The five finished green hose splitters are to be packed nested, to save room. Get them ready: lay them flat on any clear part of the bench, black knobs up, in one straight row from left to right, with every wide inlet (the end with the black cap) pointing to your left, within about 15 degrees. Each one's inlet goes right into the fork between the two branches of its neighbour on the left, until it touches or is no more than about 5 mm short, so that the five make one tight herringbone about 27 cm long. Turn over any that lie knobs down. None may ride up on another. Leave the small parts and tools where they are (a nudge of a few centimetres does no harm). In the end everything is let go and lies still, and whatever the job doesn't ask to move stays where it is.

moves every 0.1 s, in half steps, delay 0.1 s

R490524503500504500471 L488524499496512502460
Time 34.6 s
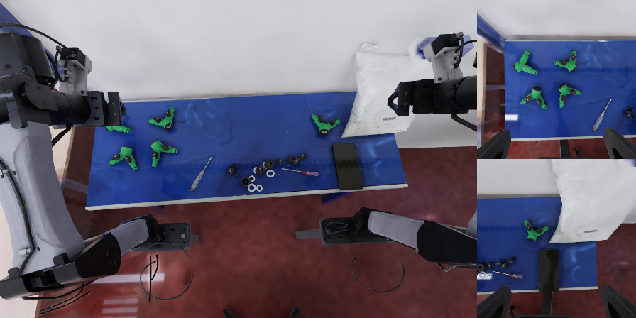C571 R602624332501587549600496505092 L423625322502589545600496505092

R477550508498506500471 L476548495494522503460
R467568510498510502485 L466570494491534505475
R468562515504514500500 L468570498493540505494
R474554519510518499500 L472564503497546506500
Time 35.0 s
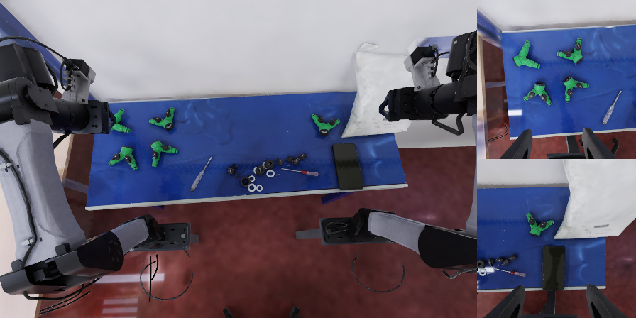C571 R598635332500590544600497506064 L419634320503592539600497498049

R475552521512520499500 L473564507497550506500
R475552525512520499500 L471570507496550504500
R475554527512520499500 L471574507496550504500
R475554527510520499500 L471574505496548504500
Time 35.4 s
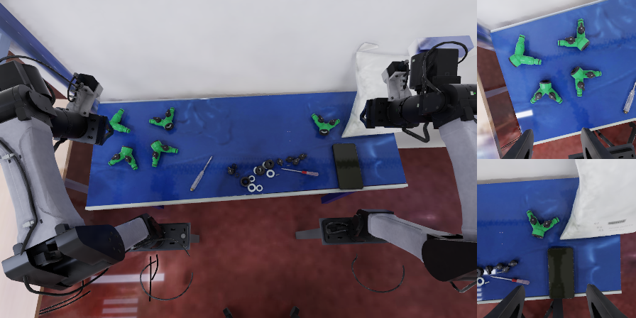C571 R592647333502591542600497501064 L412645319507594533598500479048

R475554527510522499500 L473572505496548504500
R475554527512522499500 L473572505496548504500
R475562527510522499500 L473574503494548501500
R477566528508520499500 L474576499494548501500
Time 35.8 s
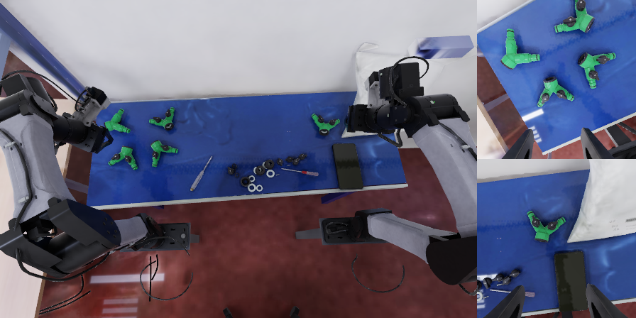C571 R587658335505590543600497495064 L407657319511596525591501459048

R477568530506520499500 L474576499494548501500
R476568532506520499500 L474578497494546501500
R475570529506520499500 L474580495492546501500
R479564530508520501500 L477576493492542503500
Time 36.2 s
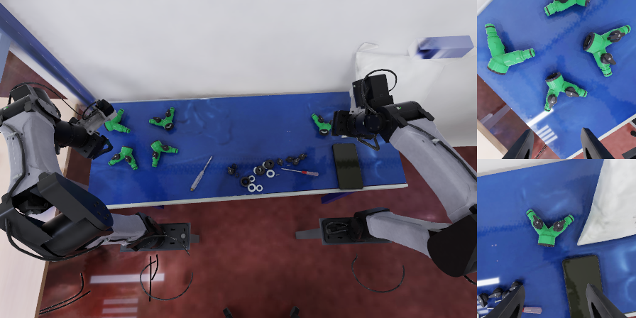C571 R582670337508591541599496489064 L401669319513597518580500440048

R483556526508518501500 L479568492492538503500
R487544525508516499500 L483556490492532503500
R492526519508512499500 L489538489494522501500
R494524517506512499500 L493536487492518499500
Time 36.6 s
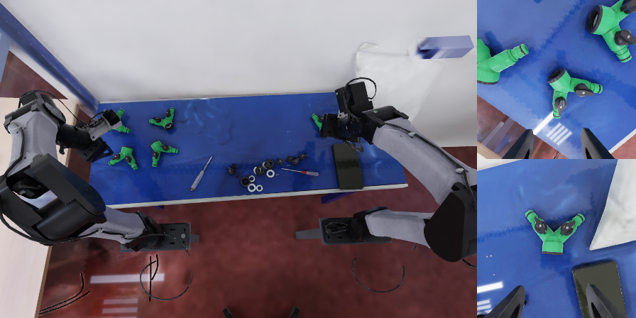C571 R578679339510591541599497483064 L398678320513598514569501427048

R498524514504510498500 L498534486492516499500
R499528510502510498500 L500538484490514497500
R499528506500508496500 L502536482488512497500
R499524506500506496500 L502532484490510497500
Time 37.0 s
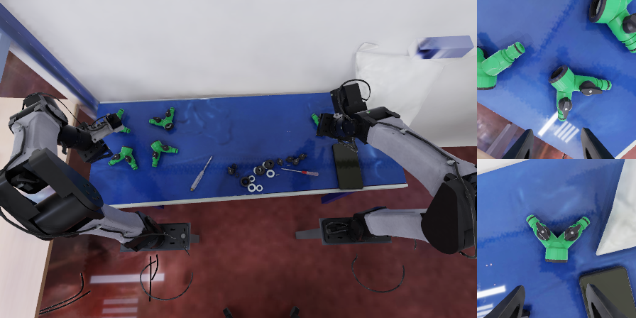C571 R577683341511590542598498480064 L396682321512598512563502422048

R499522506500506496500 L502530482490510497500
R502522504500506496500 L504530482491510495500
R502522502500506496500 L504528482489510495500
R502518500500506496500 L506524481491506495500
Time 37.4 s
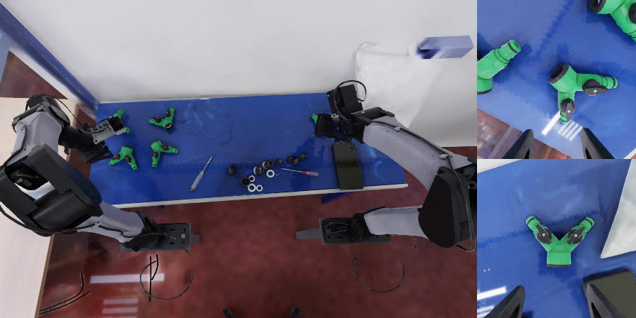C571 R577685343511590542598498479064 L395685321511599511559502420048

R502512498500506496500 L508518481491504495500
R504508498 L508514481493502493500
R504508498 L508512483491502493500
R504508496 L510512481491500493500
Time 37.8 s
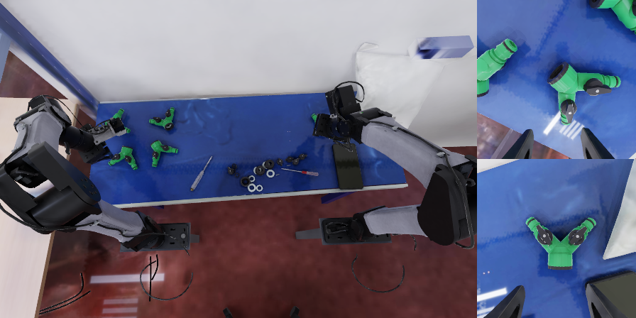C571 R576686343511590542597498478064 L395686321511599510558502418048

R504508496 L510512481491500493500
R504508496 L510508483493500493500
R504506496 L510506483492500495500
R502502498 L510506485492500495500
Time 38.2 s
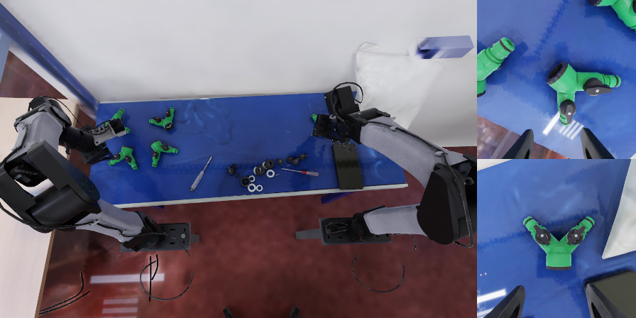C571 R577687343513590542597497476064 L395687320512599509558501418048

L510504487494500495500
L507502489494500495500
L507500493
L502498496
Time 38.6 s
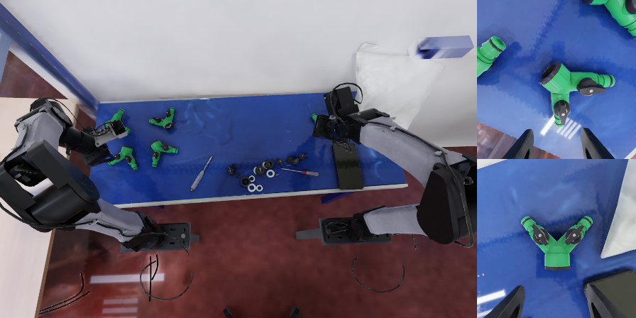C571 R577687342514590542597496476064 L396687319514599507557498418048

hold
hold
L498498504
L498498504
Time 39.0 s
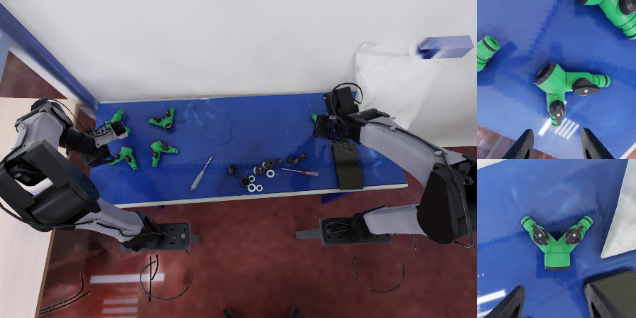C571 R577687342514590542597496476064 L396688318515599505557496418048

L498498504
L498498504
L498498504
L498498504
L498498504
R503522508 L499518506
R504538517 L501536508504500502500
R506550519 L501548508
R506544519 L501550510
R506532521 L498540516506498505500
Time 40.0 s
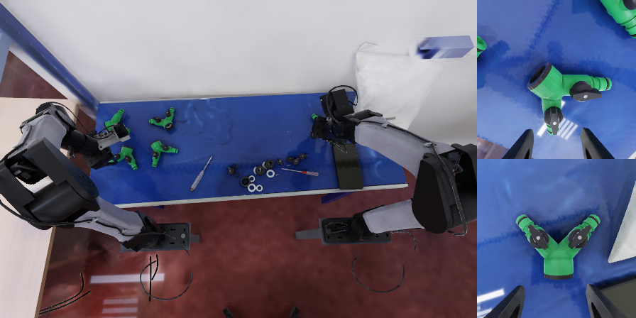C571 R577693343515590540597495476064 L397692317516599504557494418047

R508522523506498503500 L496532520508498505500
R510520521 L496528518508498505500
R508516515 L498526514506498505500
R507516513 L500524514506498505500
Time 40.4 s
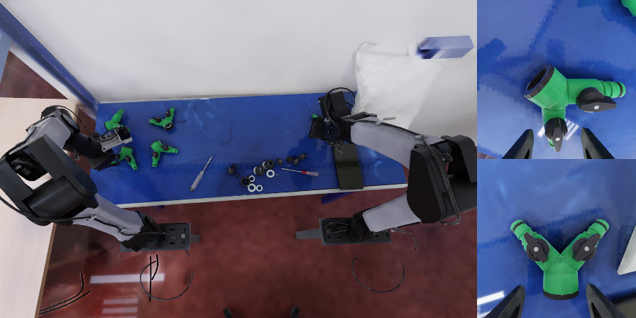C571 R577697346515590542597495475064 L396696318515599505557495418047

R507518511 L503524512506498505500
R509520511 L504526515506498503500
R509518507 L505524513
R508512505 L502518514
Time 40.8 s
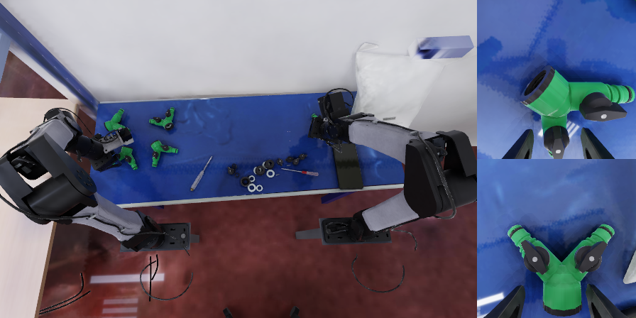C571 R577699347515589542597496475064 L396699318515599505558496418047

R506506505 L505512513
R506506503 L505508513
R506506501 L505508513
R506506501 L507508511
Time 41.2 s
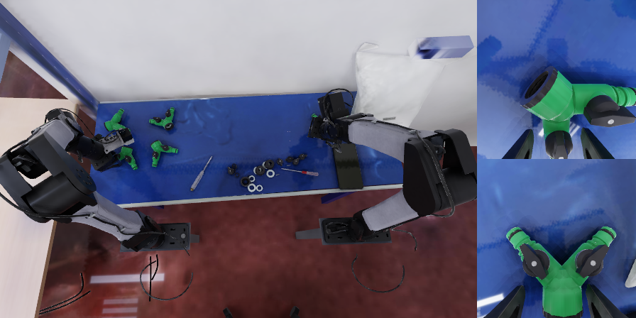C571 R577700348515589543597496476064 L396700318514599506558497418047

R504506500 L505506509
L503504506
L501502506
L502500504
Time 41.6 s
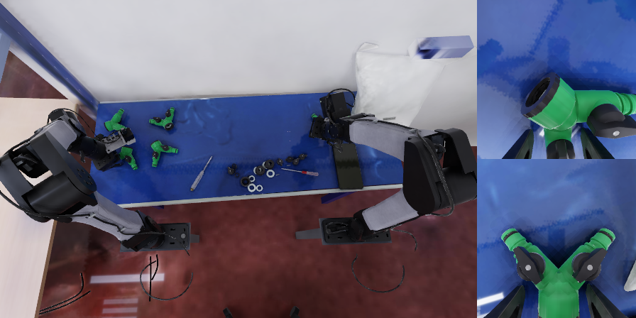C571 R578700348514590542597496476064 L397701319513599507558498419047

hold
hold
hold
R502500500500500500460 L502500500500500500460
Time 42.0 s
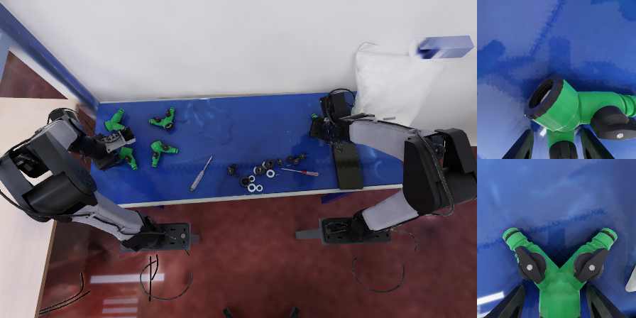C571 R578700348513590542597497477064 L396701319513599508558499419047

R502500500500500500460 L502500500500500500460
R500500498500500500460 L502500500500500500475
R500498500500500500468 L502500500500500500479
R500498500500500500468 L502500500500500500479
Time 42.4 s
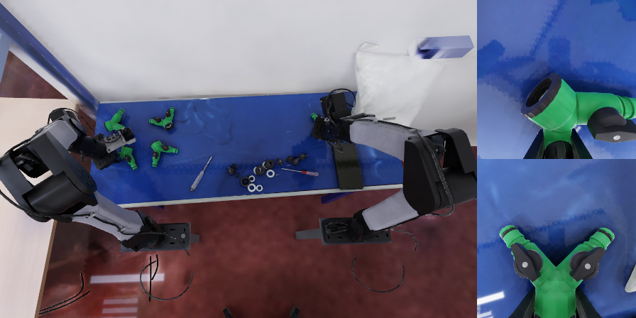C571 R578700348513590542597497477033 L397701319513599508558498419022

R500498498500500500468 L502498500500500500479
R500474498 L500474500
R500448498 L500450498
R484420498498514500490 L518418502500486500490
R466392502502530500490 L533386508500470500490
R445400506506544501490 L551386516502456502490
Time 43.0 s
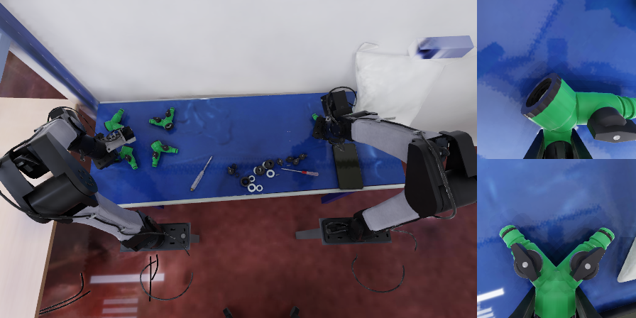C571 R578697347514591539597496475033 L398697320514599507561497420022

R437424491504550498490 L561402513500448500490
R444458480500558496490 L568432506498442498490
R452482479497562494490 L568448504496438498490
R458498479495564491490 L568458504496434500490
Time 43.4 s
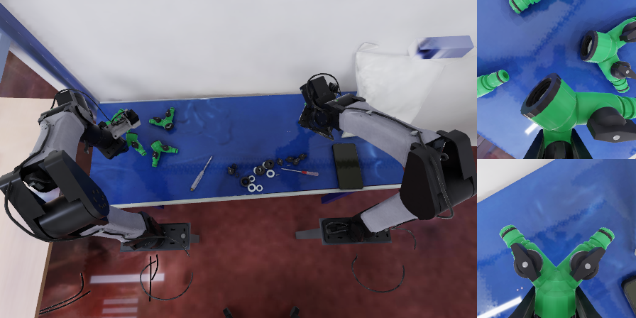C571 R564687349518590540591500458033 L409685324512599512575499434022

R460498479499564492490 L566464501496434502490
R462496484501564490490 L562470501496432502490
R464498484503562490490 L558472502498432504490
R472506483501562490490 L556476506498430504490
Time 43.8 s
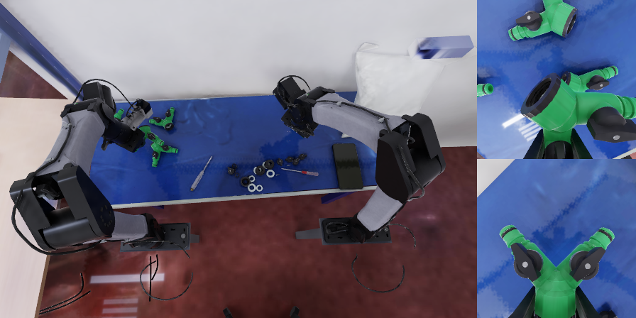C571 R554689347527591531576499436033 L424681327511598514589496456022

R480514480501560488490 L555478508499430506490
R496524481501546488490 L553480512501430506490
R508534483501530488490 L553478516503430508490
R516532484501516488490 L550480520505430509490
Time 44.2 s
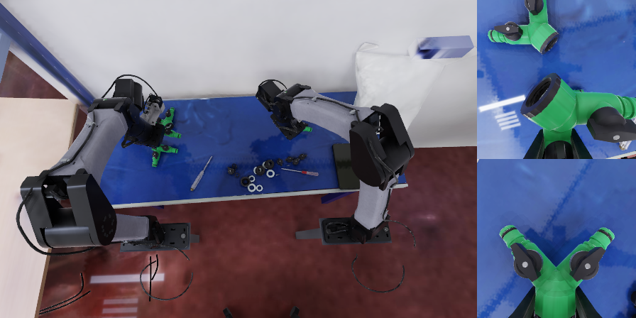C571 R548695346533592523559499419033 L438681328509599513598494481022

R515534488501510488490 L547482525507430509490
R513524491501506488490 L547484533507430509490
R509512495503504488490 L548486540507430509490
R508502497503504490490 L550488540509430509490
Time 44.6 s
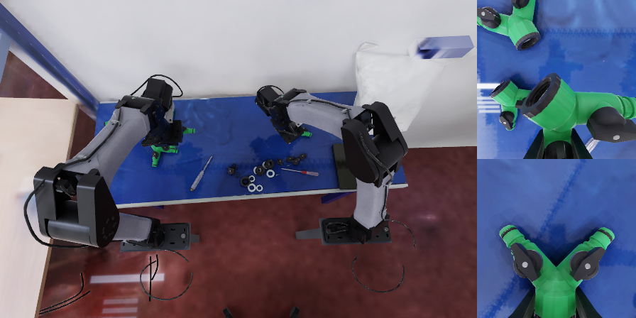C571 R549700345535591520555497417033 L450682328504599512599495509022

R509502495503502490490 L548490538509432509490
R507502495503502490490 L546496537509432509490
R507502493503502490490 L544500537509432509490
R507500493501502490490 L523494531509448509490
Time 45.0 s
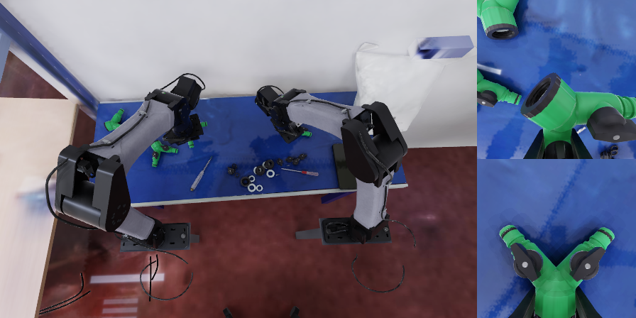C571 R549700345536591521554498416033 L462684332500599512593495536022

R507500493501500492490 L517496528509452509490
R507498495 L511498529509456511490
R507498495 L515502530509460511490
R507498495 L507498525509470511490
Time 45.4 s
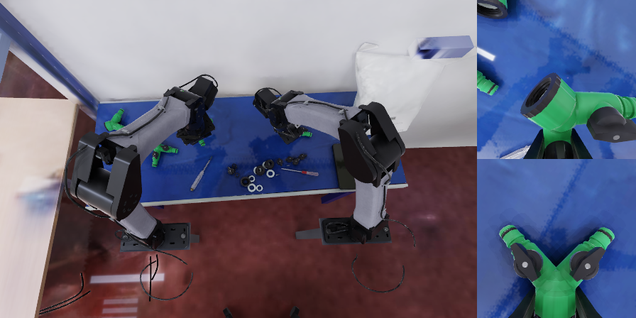C571 R549700345538590523554498416033 L469687333497599511583496555022

R505498494 L497498524509472509490
R505498494 L491496527511474509490
R503498494 L491498529511478509490
R503498494 L493500529511480509490
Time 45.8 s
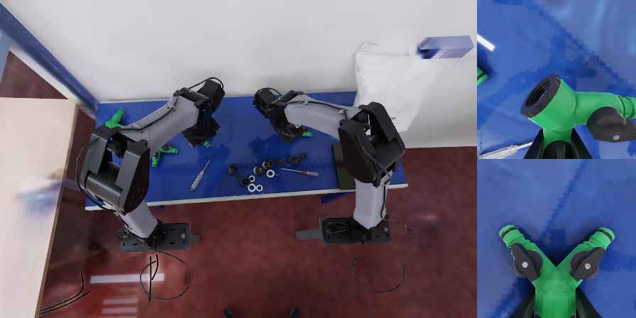C571 R549700345539589523554498416033 L471690333495599509576498565022

R502500496 L494500532511482509490
L496500534513484508490
L498498536515484508490
L496492536515488508490
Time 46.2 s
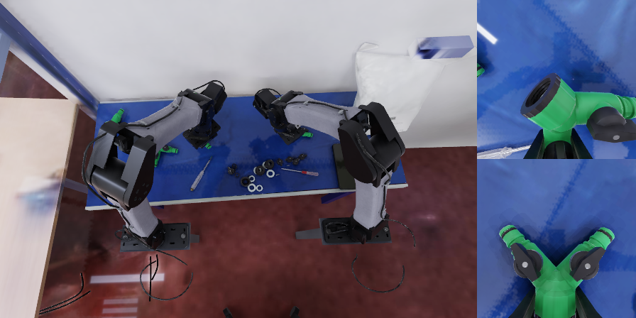C571 R550700344540589522554497416033 L471693333493600507570500571022

L494490536515492508490
L492486533513496508490
L492484533513498508490
L490484533513498508490
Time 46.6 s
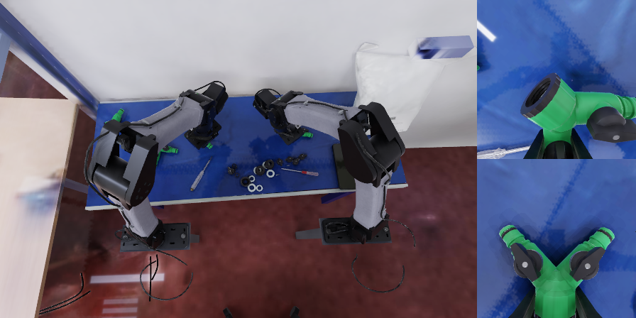C571 R550700344540589522554497416033 L472694333493600507568499574022

L490484533513498508490
L491486527511498507490
L492492519508498505490
L493496511504500504490
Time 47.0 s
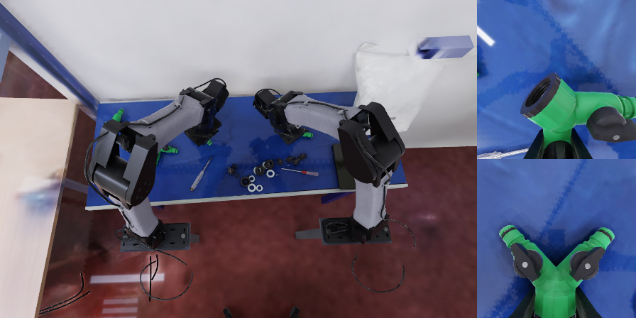C571 R550700344540589522554497416033 L472692336491599512567497574022

L496500504
hold
hold
hold
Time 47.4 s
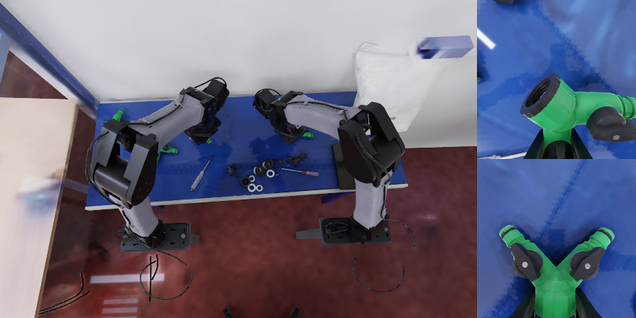C571 R550700344540589522554497416033 L471692337489599513567497574021

hold
R500498502500500502522
R500498502500500502522
R498498500500500502519
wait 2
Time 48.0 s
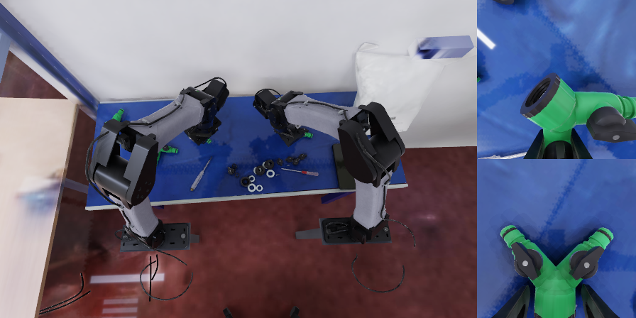C571 R550700344540589522554497416054 L471692337489599513567497574021

hold
R498486502502500504500
R496472504505500507500
R494458503509500509500
R494444503511500511500
R493434505515500514500
R496432504515500514500
R492418495518498516500
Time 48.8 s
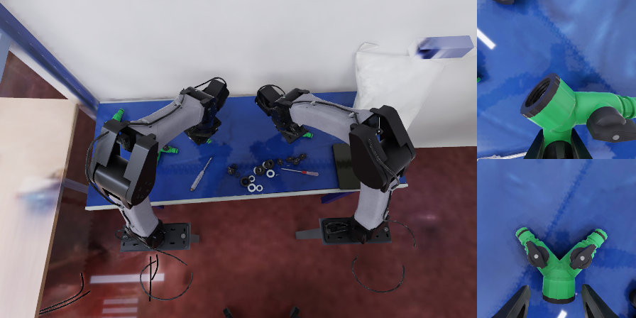C571 R549694345536590527554503416054 L471692337489599513567497574021

R487402490522496521500
R495414493516480516500
R500434498511464507500
R506468499504450500493
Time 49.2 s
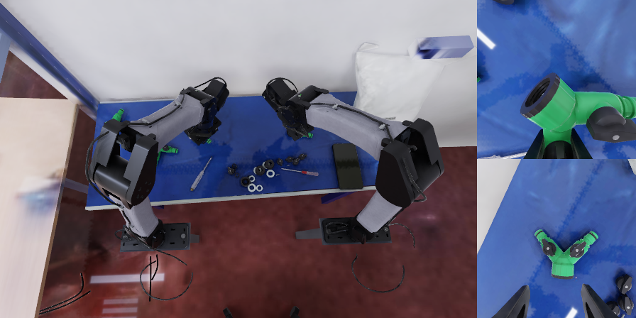C571 R550681344528589536557514419054 L471692337489599513567497574021

R505486507504444500493
R502490514506440503500
R501484524509440507500
R495480530511438509500
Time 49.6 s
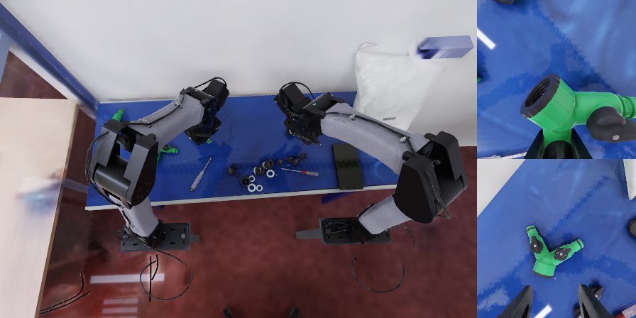C571 R555681340524589538576507436048 L471692337489599513567497574021

R492482531513438510500
R489484531513436510500
R489484531513436510500
R487482531515434510500
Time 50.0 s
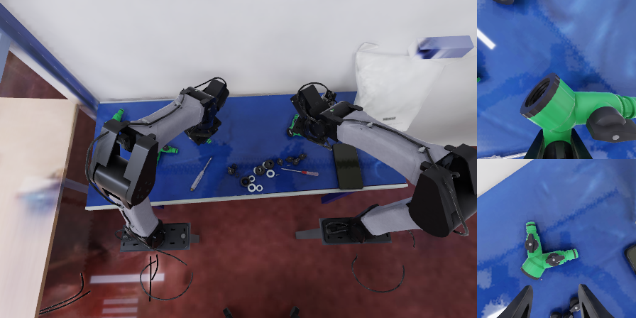C571 R560682340514590542591505459048 L471692337489599513567497574021

R485480530515434510500
R483480530517434510500
R482480532517434510500
R482480532517434510500
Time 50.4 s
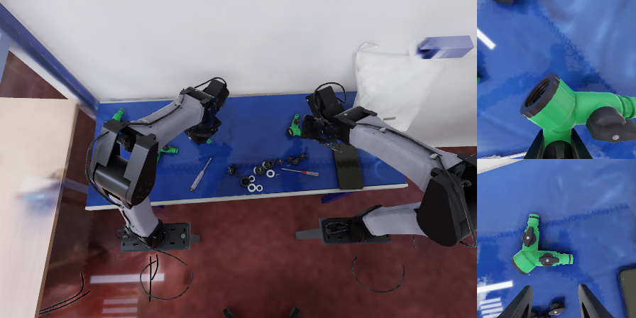C571 R563684340503591542599503487048 L471692337489599513567497574021

R482478532517434512500
R480478532519432512500
R481478530519432512500
R479478528519432510500
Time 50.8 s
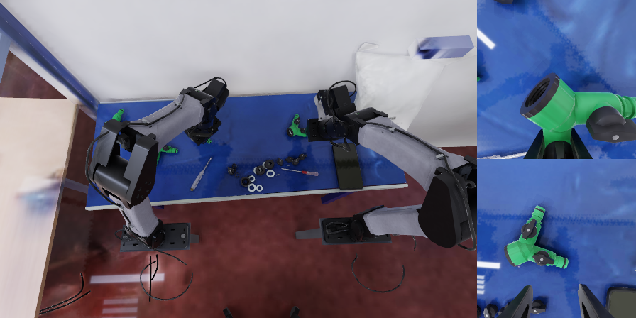C571 R565685341492591540599502515048 L471692337490599513567497574021

R479478528519432510500
R479480528519432510500
R481486526517432510500
R481490524515432510500
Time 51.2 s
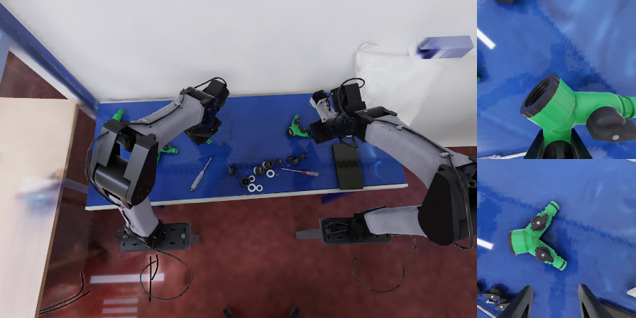C571 R566686342481591537590502543048 L471692337490599513567497574021

R481494524513432510500
R479490524511432509500
R477486526513432510500
R477484526513434510500
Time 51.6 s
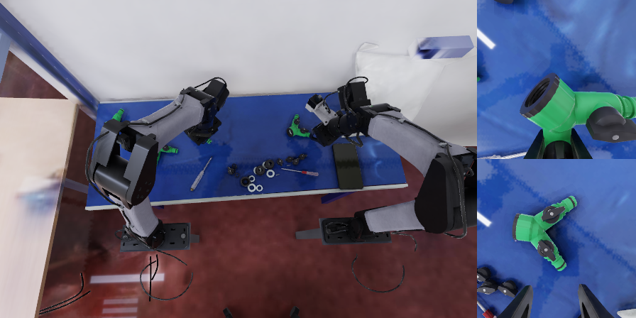C571 R567688342472591529573501568048 L471692337490599513567497574021

R477486522511434509500
R480488520509434509500
R480490520509436509500
R478490518509436509500
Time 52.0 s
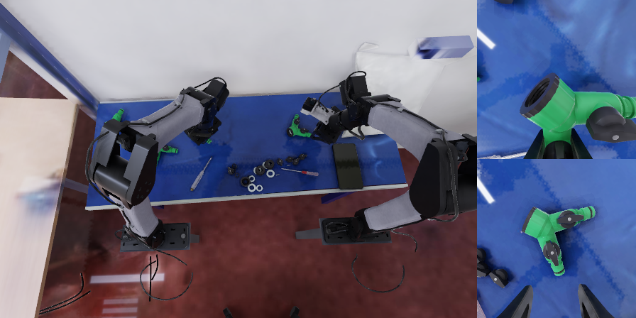C571 R566689343466592520549499587048 L471692337490599513567497574021

R478490514509436509500
R478488514507454511500
R482486514507472513500
R483484512504486515500
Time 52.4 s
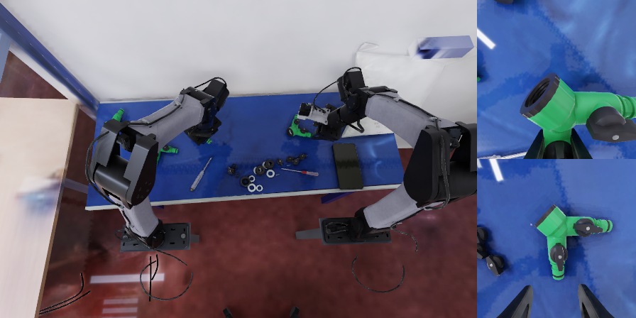C571 R565690344463592511524498597048 L471692337490599513567497574021

R484484516504492515500
R484484518504496515500
R484484520504498515500
R484486518505500513500
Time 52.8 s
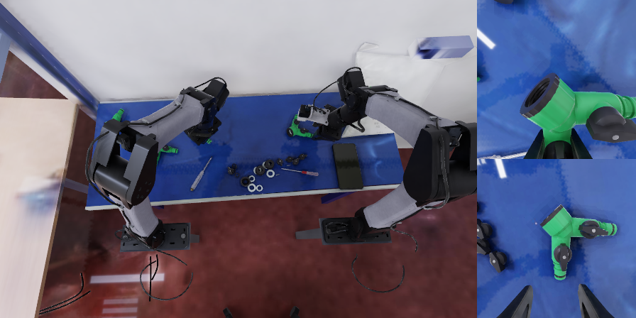C571 R564690343462592510520497598048 L471692337490599513567497574021

R487490511503500510500
R491496507501500506500
R495498508
R499498506
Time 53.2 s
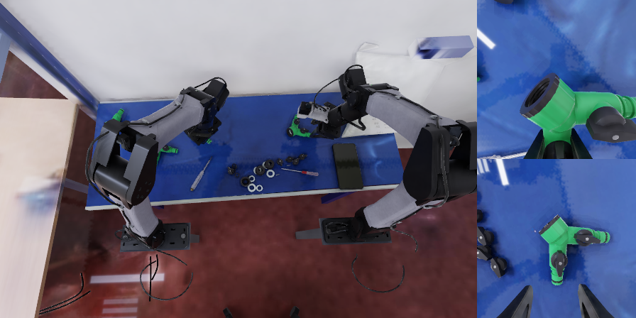C571 R562689345457590510520498598048 L471692337490599513567497574021

R502498504
R502498504
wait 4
R491520505 L492512499498498502490
R483536506502504498500 L486522498
R477548504 L482528496496498504490
R478554496 L480530498496498504490
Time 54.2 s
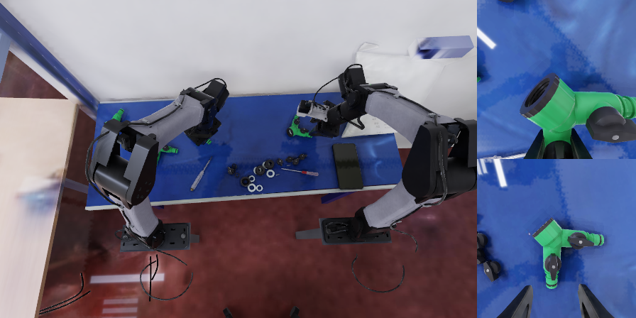C571 R562690347457589513520496598048 L470693336489599512567498574021

R479552490496504498500 L483528504
R483546490496506498500 L485528504498498504490
R487540490496506498500 L487526505
R489534489494504497500 L489522505
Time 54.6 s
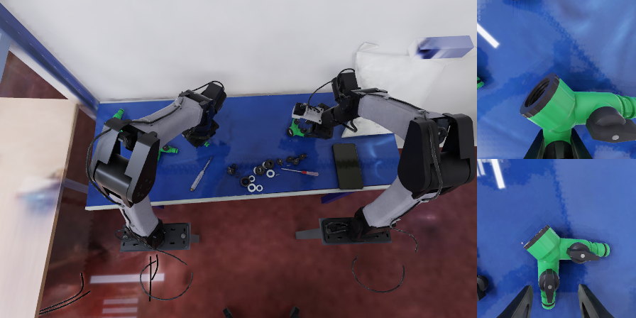C571 R559695348456589514521495598048 L469696335488599510567500574021

R490534485494504495500 L489522505
R488536483494502495500 L491524505
R488536483494502495500 L491526505
R492536481492502495500 L493524505
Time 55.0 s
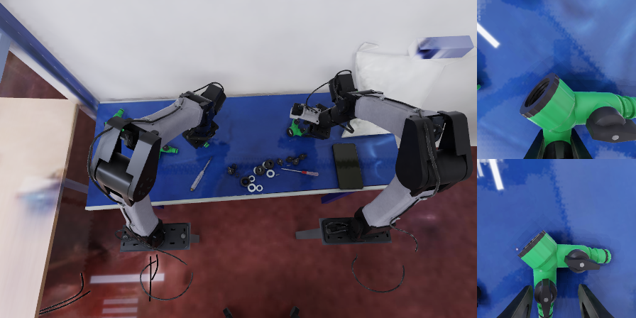C571 R558697349456588515522495597048 L468698335488599510567501574021

R496530481492502495500 L493520505
R496526479492502495500 L493516507
R496522479494502495500 L493514505
R496522479494502495500 L491514505
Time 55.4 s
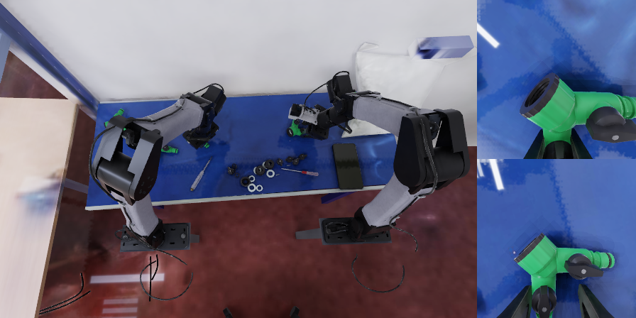C571 R557698349456588514522495597048 L468699336488599510567501574021

R496522477492502495500 L492512503
R498522478492502495500 L492512503
R500518482494502495500 L492510503
R501512488 L496506504
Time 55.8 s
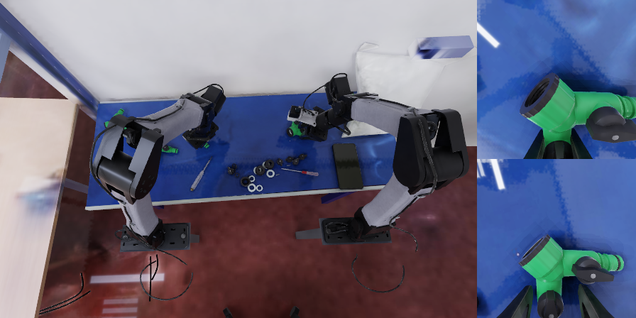C571 R557700347456589513522497597048 L468700336488599510567501575021

R502506496 L498502504
hold
hold
hold
R502502500500500498460 L498498500500500502514
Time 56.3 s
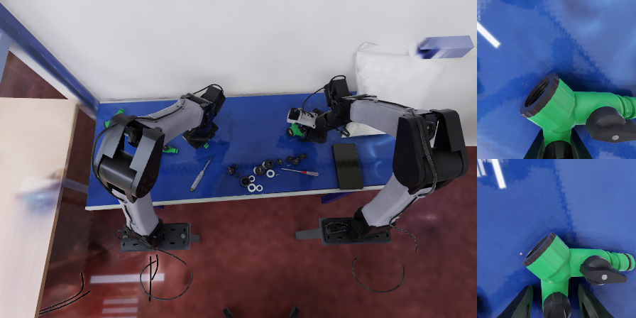C571 R557701346457589512523498597047 L467701336487599509566501575021

R502502500500500498460 L498500500500500502514
R500502500500500500475 L500500500498500500512
R500502500500500500479
R500502500500500500479
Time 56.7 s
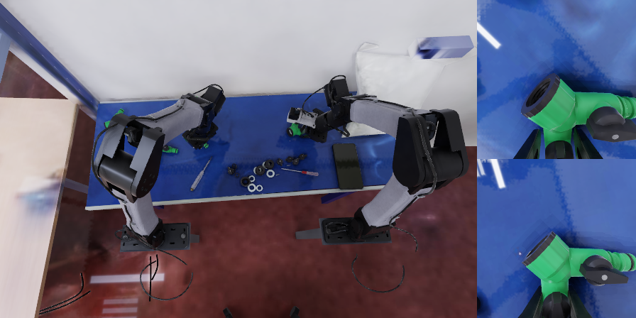C571 R557701346457590513523497597022 L467701336487599510566502575034

R500502498500500500479
R500476498 L502484502504500496500
R500452500 L504470504507500495500
R495424493500508500490 L504460504511500493500
R489396489502518500490 L506450505513500493500
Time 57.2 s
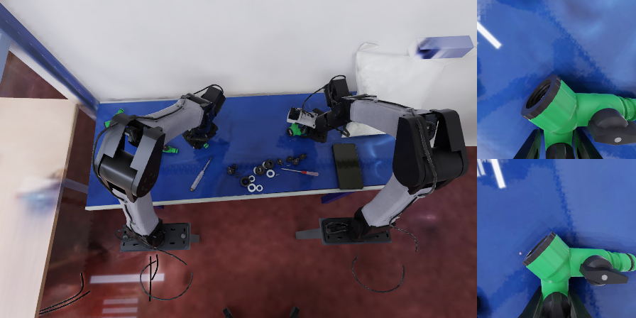C571 R557701346458590512524498597022 L467701336486599509566502575034

R483376488504526500490 L504444502515500492500
R478372481506532503490 L502442500515500492500
R475384471504536502490 L500444496515500492500
R474396461500536502490 L501448494513500493500
